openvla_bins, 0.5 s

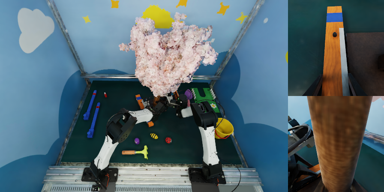R 103 30 986, -95 -23 19, 30 -73 62, 31. L 6 110 1001, -31 -14 94, 93 -26 26, 36. Camera 870, 1 -64 -77

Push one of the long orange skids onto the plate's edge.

127 123 122 127 123 130 0 128 128 128 128 127 128 0
